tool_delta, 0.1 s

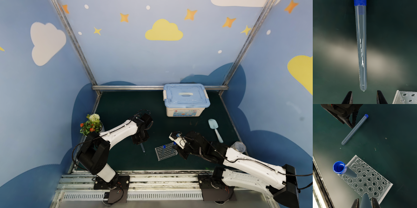R 108 717 276, -61 70 37, 52 1 85, 13. L -97 813 342, 1 100 1, 92 -1 40, 29. Camera 884, 0 77 64, 100 0 0

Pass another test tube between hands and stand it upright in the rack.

R499500502500500500487 L498497501502499500501
